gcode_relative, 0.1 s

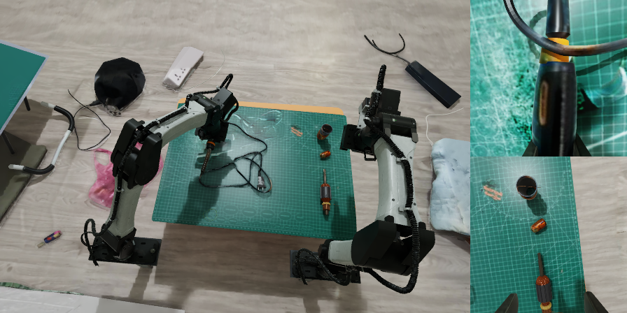R 316 -350 216, 39 -5 -92, -13 -99 0, 54. L 403 78 48, 24 3 -97, -13 -99 -6, 25. Camera -133 -30 942, 46 2 -89, 8 -100 2

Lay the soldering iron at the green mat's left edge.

T1 G91 G1 X0.0 Y0.0 Z0.0 A0.0 B0.0 C0.0 S54.3
T2 G91 G1 X-2.0 Y5.6 Z-0.2 A0.0 B-0.1 C-5.0 S0.0
